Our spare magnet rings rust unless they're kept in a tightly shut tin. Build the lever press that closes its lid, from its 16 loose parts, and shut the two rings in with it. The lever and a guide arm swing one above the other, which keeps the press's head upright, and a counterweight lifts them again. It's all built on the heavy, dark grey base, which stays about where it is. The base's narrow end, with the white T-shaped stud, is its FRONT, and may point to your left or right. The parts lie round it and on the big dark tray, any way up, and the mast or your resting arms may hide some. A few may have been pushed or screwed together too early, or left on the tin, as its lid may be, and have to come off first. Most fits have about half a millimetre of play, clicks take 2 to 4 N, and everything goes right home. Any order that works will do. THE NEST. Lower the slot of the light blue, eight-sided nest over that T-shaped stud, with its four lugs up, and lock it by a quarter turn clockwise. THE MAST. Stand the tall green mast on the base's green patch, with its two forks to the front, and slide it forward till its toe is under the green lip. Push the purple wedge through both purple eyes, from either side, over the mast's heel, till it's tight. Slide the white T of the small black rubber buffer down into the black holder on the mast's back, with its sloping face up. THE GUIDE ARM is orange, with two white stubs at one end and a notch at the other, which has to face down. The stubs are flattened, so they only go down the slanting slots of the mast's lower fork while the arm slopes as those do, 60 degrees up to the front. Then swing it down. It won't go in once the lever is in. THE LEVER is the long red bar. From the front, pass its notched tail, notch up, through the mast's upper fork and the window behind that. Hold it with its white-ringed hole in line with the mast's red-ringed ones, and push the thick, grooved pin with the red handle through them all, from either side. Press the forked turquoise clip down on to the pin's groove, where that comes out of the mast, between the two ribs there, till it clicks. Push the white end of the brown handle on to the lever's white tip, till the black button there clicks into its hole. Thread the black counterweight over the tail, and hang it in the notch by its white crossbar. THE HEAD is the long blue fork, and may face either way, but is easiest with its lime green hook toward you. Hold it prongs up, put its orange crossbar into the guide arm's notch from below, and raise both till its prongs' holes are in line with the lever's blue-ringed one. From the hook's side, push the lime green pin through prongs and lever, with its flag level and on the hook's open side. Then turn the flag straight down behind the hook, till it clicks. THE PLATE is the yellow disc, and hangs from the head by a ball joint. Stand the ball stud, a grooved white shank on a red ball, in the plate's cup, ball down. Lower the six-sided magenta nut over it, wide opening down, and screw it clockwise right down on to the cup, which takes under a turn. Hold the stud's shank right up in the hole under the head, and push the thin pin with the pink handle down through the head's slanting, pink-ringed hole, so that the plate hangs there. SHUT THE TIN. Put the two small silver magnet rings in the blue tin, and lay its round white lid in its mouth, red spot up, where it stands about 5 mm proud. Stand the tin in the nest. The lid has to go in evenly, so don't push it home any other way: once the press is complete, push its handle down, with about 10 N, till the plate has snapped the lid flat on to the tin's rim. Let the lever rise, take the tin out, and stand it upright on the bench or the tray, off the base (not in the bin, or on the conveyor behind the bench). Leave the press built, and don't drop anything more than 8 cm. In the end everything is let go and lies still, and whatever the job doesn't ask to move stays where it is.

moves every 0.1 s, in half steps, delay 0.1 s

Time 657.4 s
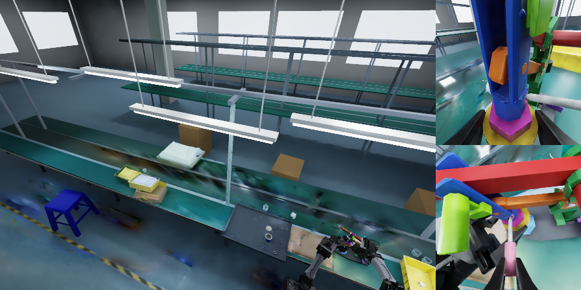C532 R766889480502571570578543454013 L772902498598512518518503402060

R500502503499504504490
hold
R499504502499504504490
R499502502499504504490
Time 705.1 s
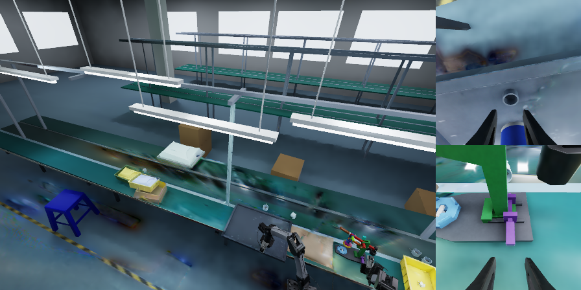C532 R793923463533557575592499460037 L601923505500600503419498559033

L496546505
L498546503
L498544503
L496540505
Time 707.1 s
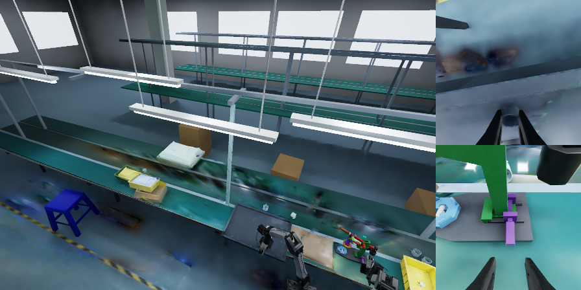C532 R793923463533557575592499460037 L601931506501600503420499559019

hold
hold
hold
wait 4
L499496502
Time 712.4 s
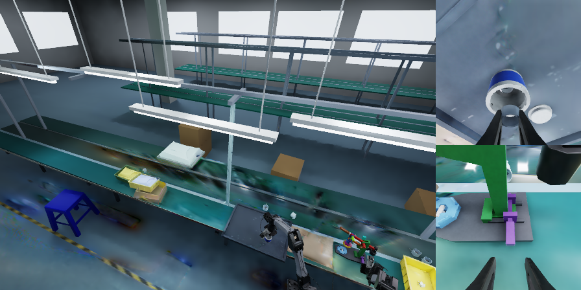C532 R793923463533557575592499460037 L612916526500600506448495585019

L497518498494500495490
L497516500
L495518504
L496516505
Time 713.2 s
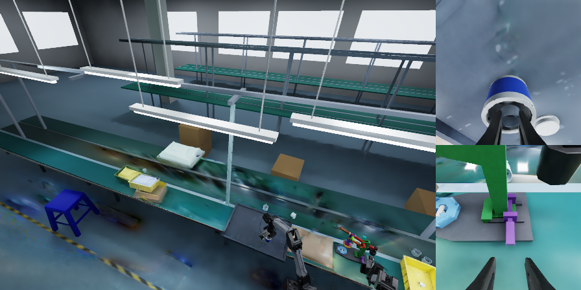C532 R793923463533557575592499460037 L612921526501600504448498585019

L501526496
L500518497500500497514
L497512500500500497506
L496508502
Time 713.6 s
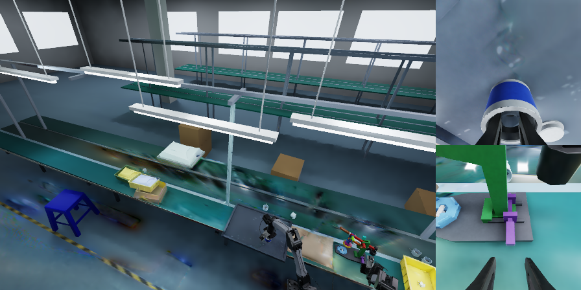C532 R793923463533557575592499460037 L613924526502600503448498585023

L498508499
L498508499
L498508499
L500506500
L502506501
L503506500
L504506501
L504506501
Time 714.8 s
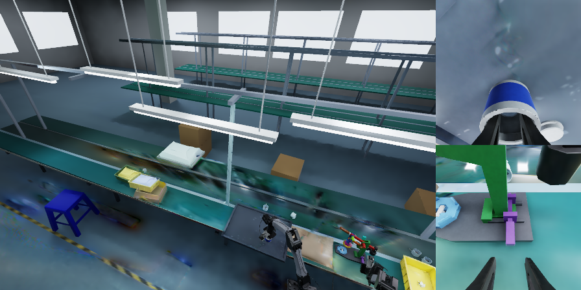C532 R793923463533557575592499460037 L612924526502600503448498585025

L500504500
L500504500
L500506500
L502504501
L501500498
L500494497
L501490496
L501484496498500499500
L502476494
L502468491
L500454493
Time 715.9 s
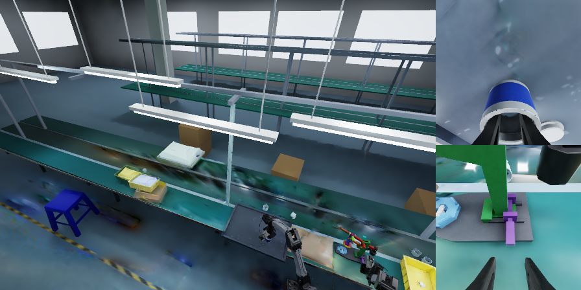C532 R793923463533557575592499460037 L613924526503600503448499585025

L498440493
L496436495499500504500
L497442490497500508500
L498458486497500508540
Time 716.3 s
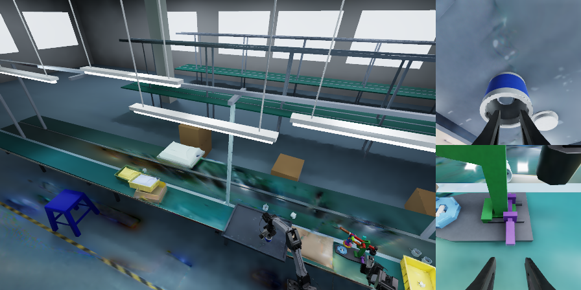C532 R793923463533557575592499460037 L613919528505600504449499586025

L496466485495498506540
L493470485497498508540
L492470487497498508524
L494470488500498507514
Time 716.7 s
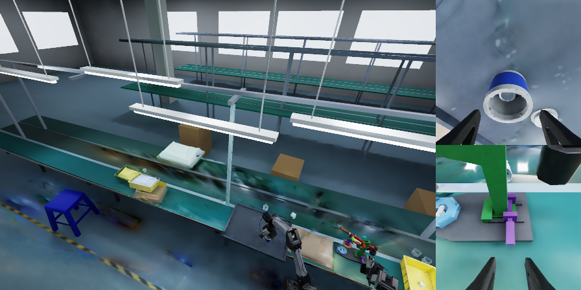C532 R793923463533557575592499460037 L613918527505600503449500586079

L494470488500498507500
L492470491500498507500
L490472493500498507500
L491472496502498507500
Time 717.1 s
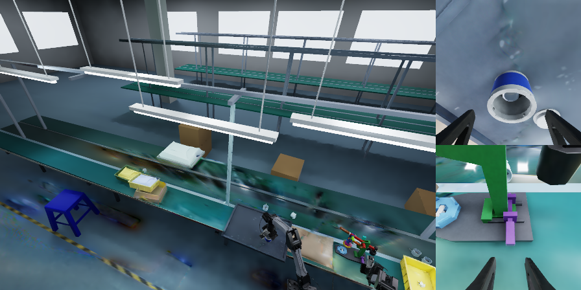C532 R793923463533557575592499460037 L613918526505600501449502586087

L492478497502498507500
L496482499504498505500
L497486500
L498492499
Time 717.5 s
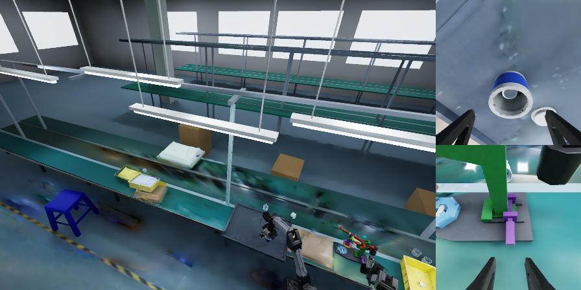C532 R793923463533557575592499460037 L612915526502600502448500586087

hold
L501506498
L503506500
L501506498
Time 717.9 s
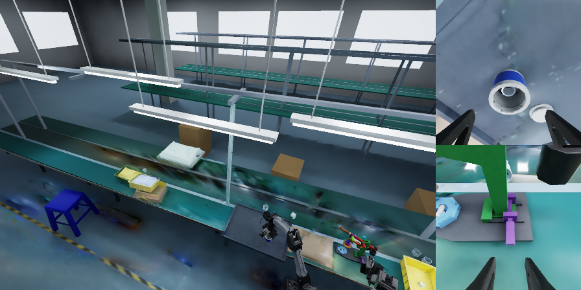C532 R793923463533557575592499460037 L612914526502600503448499586087

L501508498
L501506498
L502506501
hold
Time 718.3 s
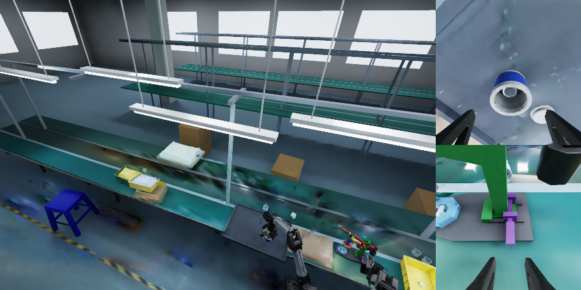C532 R793923463533557575592499460037 L612914525502600502448499585087

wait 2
L499510504
L500516507
L500522507
L498524509
L498528509
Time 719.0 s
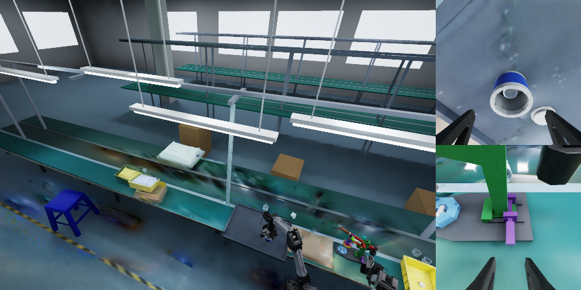C532 R793923463533557575592499460037 L612915525502600502448500585087

L500528510
L500530510
L500532510
L499532512503502500500
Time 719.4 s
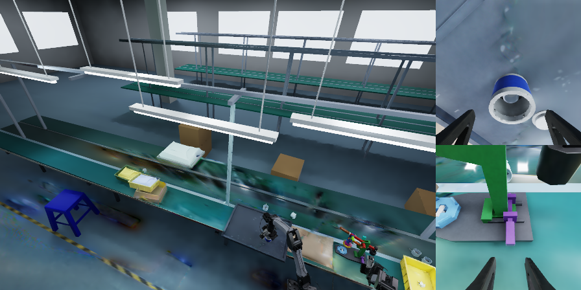C532 R793923463533557575592499460037 L612918525502600502448499585087

L500534513
L502528511
L502528511
L503530510
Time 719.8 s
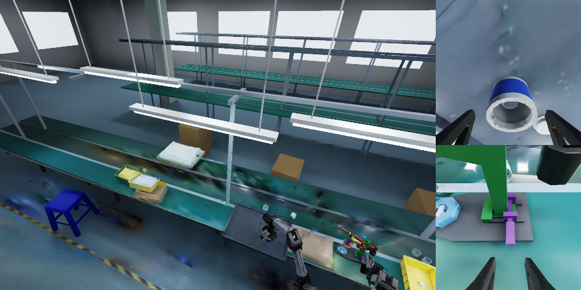C532 R793923463533557575592499460037 L612920525502600503448499585087

L502528507
L502524507
L503520510
L503518510
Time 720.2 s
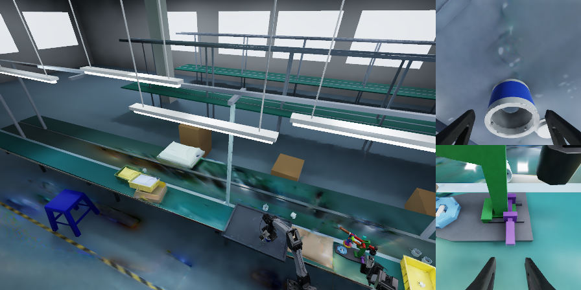C532 R793923463533557575592499460037 L612922525501600503448498585087

L502516507
L504518505
L505516504
L504516501
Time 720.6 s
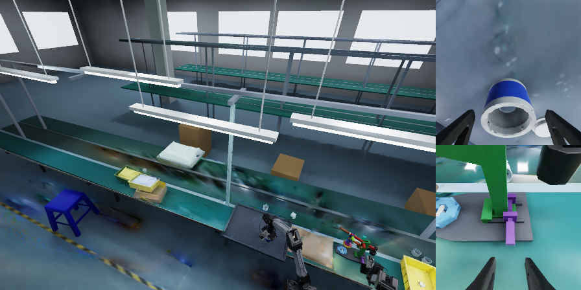C532 R793923463533557575592499460037 L612922526501600504448497585087

L506514499
L503508500
hold
hold
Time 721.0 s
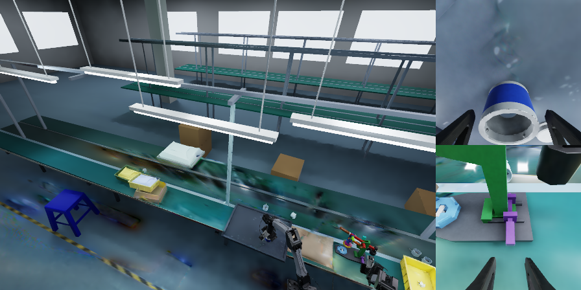C532 R793923463533557575592499460037 L612924526501600503448498585087

hold
L503500500498500499460
L503500500498500499460
L503500500498500499460
L502498501498500499460
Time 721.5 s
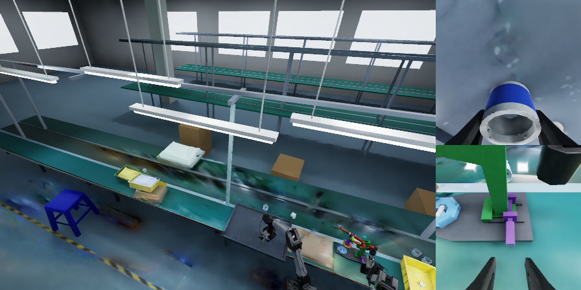C532 R793923463533557575592499460037 L612924526502600503448498585059

L500498500498500499460
L500498500498500499460
hold
hold
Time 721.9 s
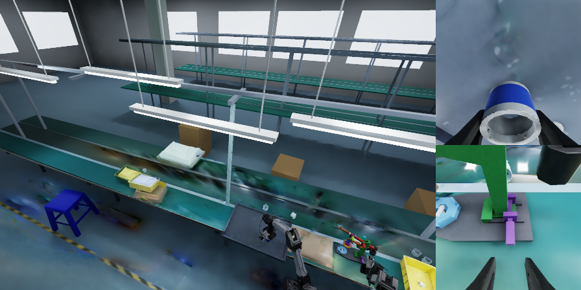C532 R793923463533557575592499460037 L612924526502600503448499585059

hold
hold
hold
L501496498
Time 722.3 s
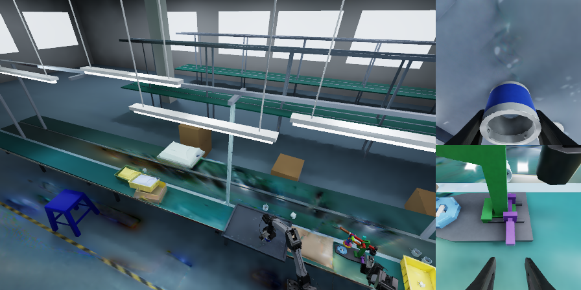C532 R793923463533557575592499460037 L612924526502600502448499585059

L501492498
L502488497
L502484497498500499490
L504474495
L505466496
L513458500500506500490
L520450503500510500490
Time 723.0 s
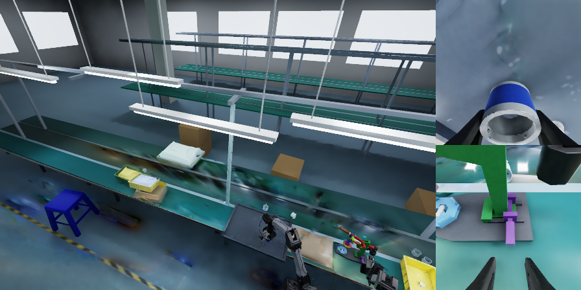C532 R793923463533557575592499460037 L613922526503600501448501585059

L544442510502522501490
L564436515502532501490
L579440514502540501490
L582440513503542502490
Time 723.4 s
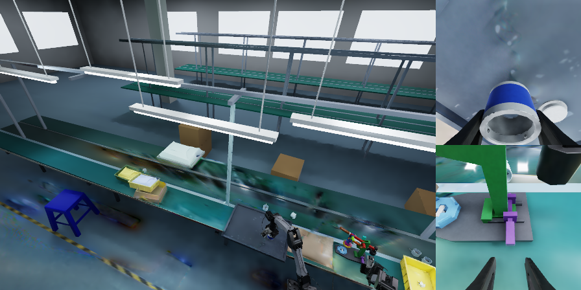C532 R793923463533557575592499460037 L620917529503600500457501590059

L562448506503536502490
L562448504505536504490
L564446505508538503490
L555448503508534503490
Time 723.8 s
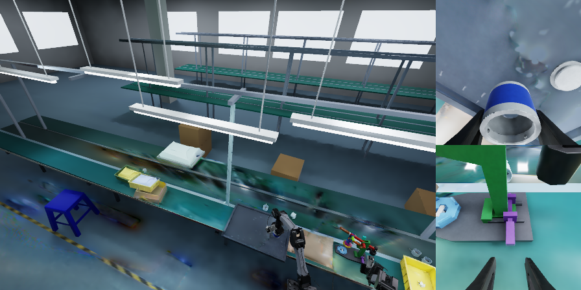C532 R793923463533557575592499460037 L632915531503600498476503597059

L564444505508538503490
L568440505510540503490
L552444504510534503490
L560448500510536503490
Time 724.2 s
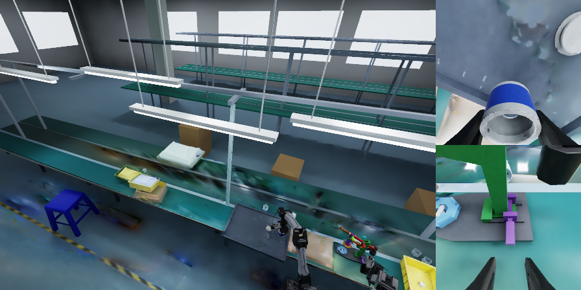C532 R793923463533557575592499460037 L644913532503600496495504600059

L564446498510540503490
L550446500512532501490
L560446497513536502490
L564446498513540502490
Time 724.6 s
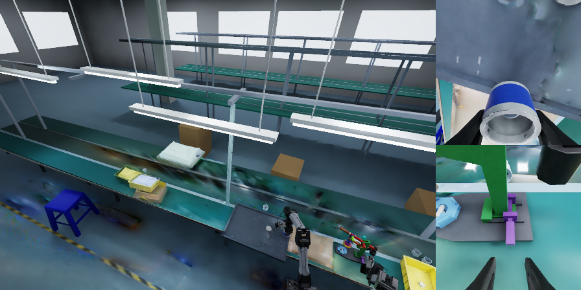C532 R793923463533557575592499460037 L655913532502600495513505599059

L550446497513532502490
L558446496514538501490
L562446494514540501490
L545446496514532501490
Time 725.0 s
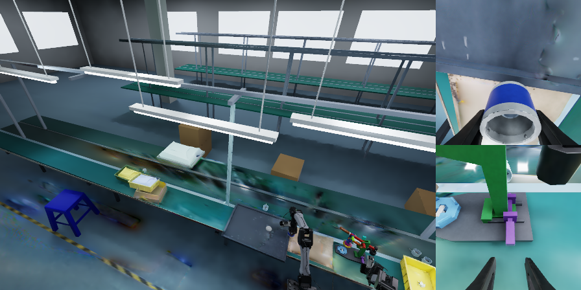C532 R793923463533557575592499460037 L666913532502600495531504595059

L556448492516536499490
L562448491516540499490
L548448493516532499490
L556452489516538499490
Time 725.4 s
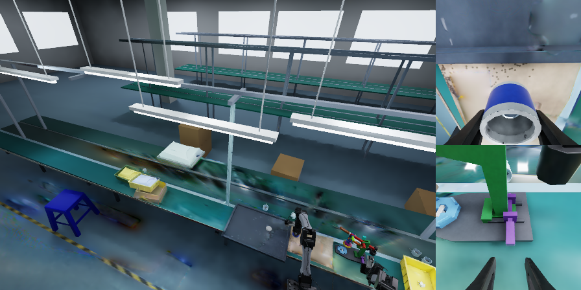C532 R793923463533557575592499460037 L676913530501600495548504588059

L561454488516540499490
L546454492516532499490
L554460488517536497490
L560464487517540497490
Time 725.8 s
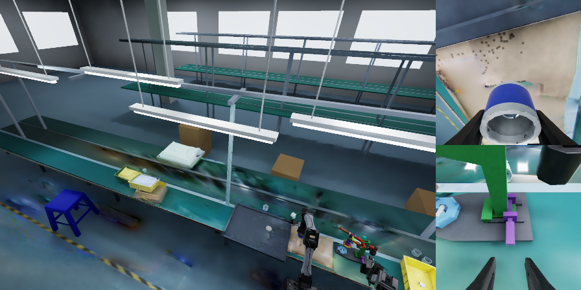C532 R793923463533557575592499460037 L686913527501600495564504577059

L544464490517534497490
L556468489518538496490
L560472487516540495490
L546472492516532495490
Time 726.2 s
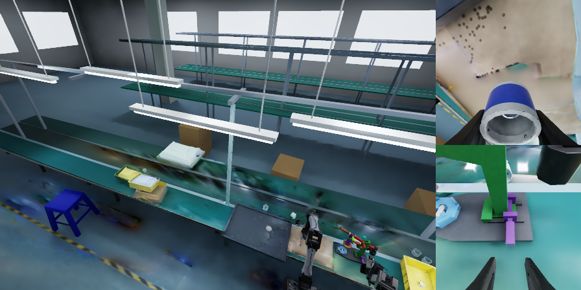C532 R793923463533557575592499460037 L696914523500600494577504564059

L556474489516536495490
L561482485516540495490
L550482490516534495490
L555490486515536493490
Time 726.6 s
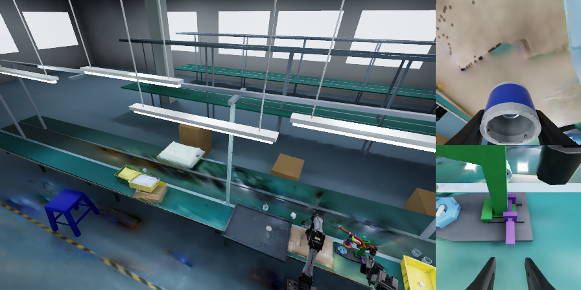C532 R793923463533557575592499460037 L705915519500600495587503549059

L556496484515536493490
L539492494515528493490
L538498493515526493490
L536500495513524492490
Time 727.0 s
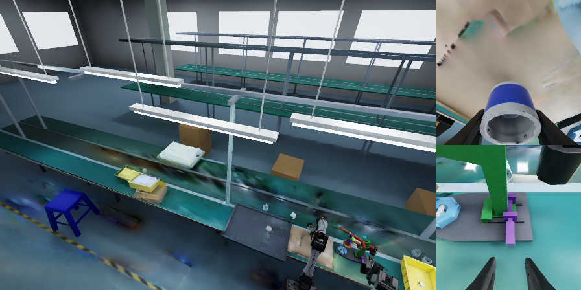C532 R793923463533557575592499460037 L714918515500600496594502534059

L526498499513518492490
L526496502513516492490
L523500502512516494490
L516496505512512494490
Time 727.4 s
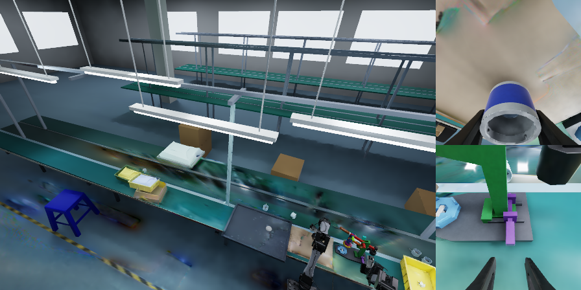C532 R793923463533557575592499460037 L717921512500600496597501526059

L514500505512510494490
L508504506509508494490
L506498509509506494490
L506496512512504494490
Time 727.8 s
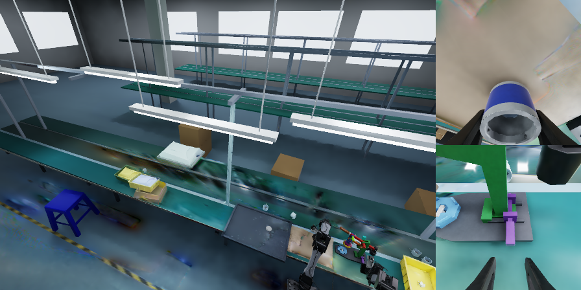C532 R793923463533557575592499460037 L719924511500600496598501522059

L504502511511502496490
L504502508509502494490
L506498512509502494490
L506502512509502494490
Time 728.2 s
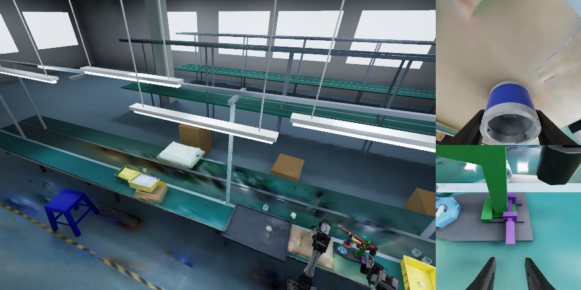C532 R793923463533557575592499460037 L719925511500600497598500521059

L504504511509502494490
L503508510508502496490
L503508510508502496490
L503508510508502496490
L503508510508502496490
L503508510508502496490
L503508510508502496490
L504508508508502496490
L504508508508502496490
L503508510508502496490
L504508508508502496490
L503508510508502496490
L503508510508502496490
L504508508508502496490
L504508508508502496490
L500504503504502498490
L500498497500502500490
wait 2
L499498502503502500533
L499498502503502500533
L500498500503502500528
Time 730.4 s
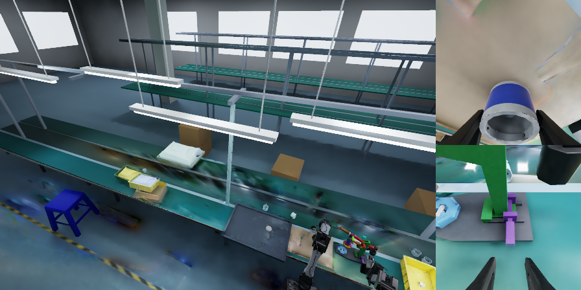C532 R793923463533557575592499460037 L719925511500600497598500521077

hold
hold
hold
L500498503
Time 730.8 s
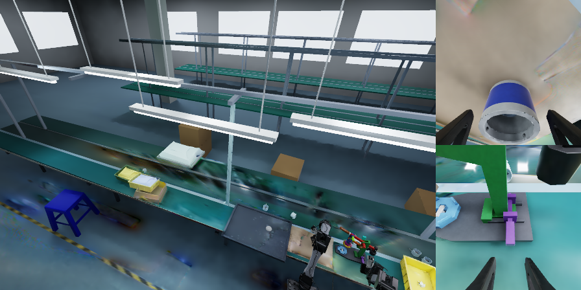C532 R793923463533557575592499460037 L719925510500600496598501521091

L501494506
L502494507
L501494506
L500494503
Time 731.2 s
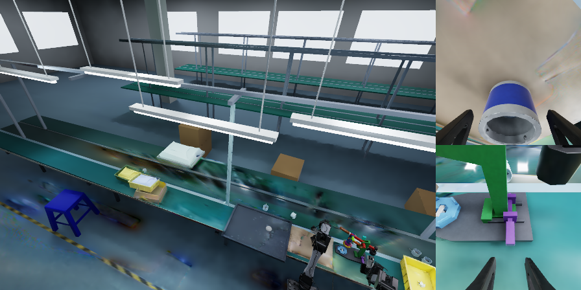C532 R793923463533557575592499460037 L719926511500600496598501520091

L500494503
L499494502
L500492503
L500492503
L500492503
L499494502
L499494502
L500494503
L500494500
L498494499499502502500
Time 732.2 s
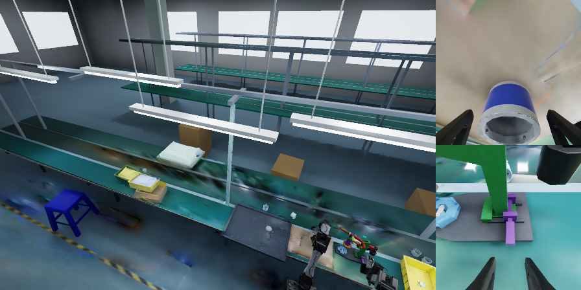C532 R793923463533557575592499460037 L719926511500600497598500520091

L497492498
L495488496
L495478496
L492470497
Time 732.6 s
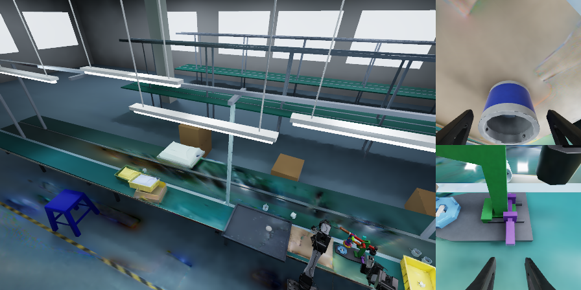C532 R793923463533557575592499460037 L719925511501600497598500520091

L490456497496500502500
L490446497
L480438507
L467434515495502504500
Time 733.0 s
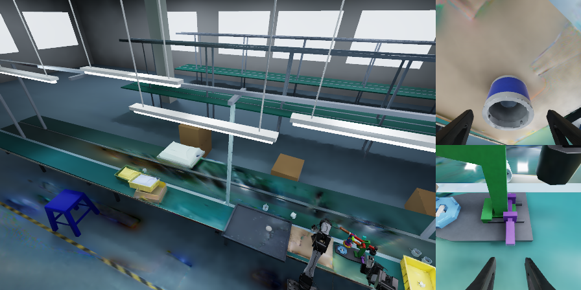C532 R793923463533557575592499460037 L719920511501600497598500519091

L444444528495506504488
L424458539494508505488
L413476537491512508493
L411488536491516508500
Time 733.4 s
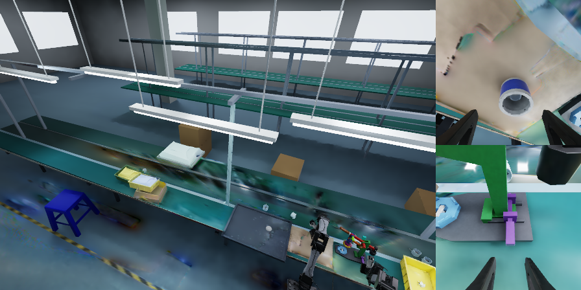C532 R793923463533557575592499460037 L713911518502600499598498518080

L412502535492522511500
L412516532490524513500
L435520521490520510500
L432530522492522511500
